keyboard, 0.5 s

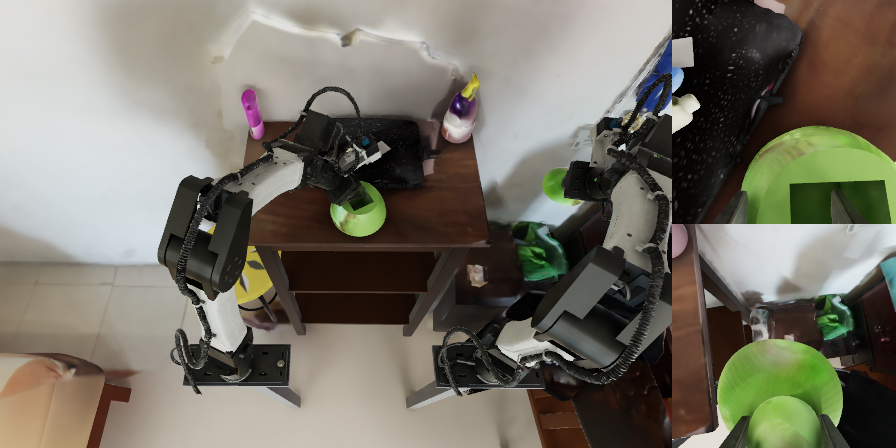R 458 671 437, 10 84 53, 98 0 -19, 39. L 29 757 493, 59 77 23, 43 -6 -90, 48. Camera 844, -2 89 47, 100 2 0

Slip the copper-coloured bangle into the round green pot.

R> x39 L> a56 r11 w35 i3 q12 l3
